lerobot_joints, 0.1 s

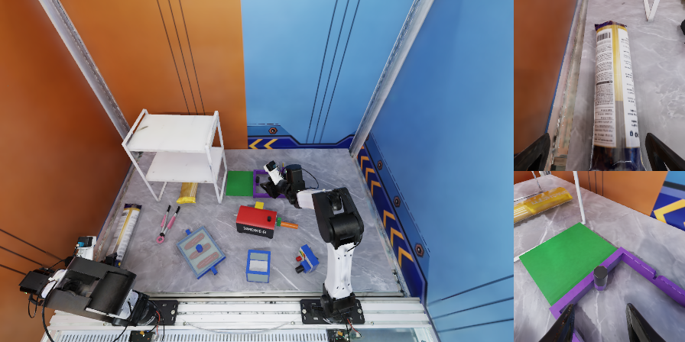R joints 14 117 64 21 -28 -15, 488 -105 76, 61 63 -48, 71 -71 -3, 48. L joints 78 71 27 -24 49 70, 168 496 70, 79 10 -61, 3 -99 -12, 90. Camera -125 -63 879, 64 0 -76, -1 -100 -1
{"right_j1.pos": 14.0, "right_j2.pos": 117.2, "right_j3.pos": 63.9, "right_j4.pos": 20.5, "right_j5.pos": -28.4, "right_j6.pos": -14.5, "right_grip.pos": 49, "left_j1.pos": 78.2, "left_j2.pos": 70.8, "left_j3.pos": 26.6, "left_j4.pos": -23.6, "left_j5.pos": 48.5, "left_j6.pos": 70.1, "left_grip.pos": 93}

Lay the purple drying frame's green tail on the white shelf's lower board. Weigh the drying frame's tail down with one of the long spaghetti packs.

{"right_j1.pos": 14.0, "right_j2.pos": 117.2, "right_j3.pos": 63.9, "right_j4.pos": 20.5, "right_j5.pos": -28.4, "right_j6.pos": -14.5, "right_grip.pos": 50, "left_j1.pos": 80.1, "left_j2.pos": 72.8, "left_j3.pos": 25.4, "left_j4.pos": -29.3, "left_j5.pos": 50.4, "left_j6.pos": 72.9, "left_grip.pos": 93}
